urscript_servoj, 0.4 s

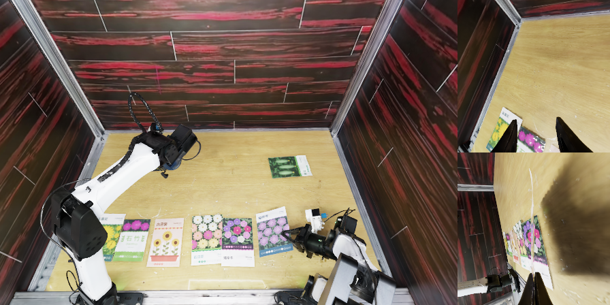R joints -31 67 18 -37 -63 2, 192 -246 80, 48 75 -46, -21 -41 -89, 3. L joints -34 108 102 -75 -49 -43, 388 200 235, 50 57 -65, 37 -82 -44, 42. Camera -115 -64 883, 63 0 -77, -1 -100 -1
servoj([-0.5436, 1.1764, 0.3208, -0.6489, -1.1037, 0.0326]) # right
rq_move(246) # right
servoj([-0.5924, 1.8814, 1.7833, -1.3024, -0.8500, -0.7475]) # left
rq_move(142) # left

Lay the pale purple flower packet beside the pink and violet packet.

servoj([-0.5651, 1.2351, 0.2500, -0.5475, -1.1631, 0.0514]) # right
rq_move(255) # right
rq_move(139) # left
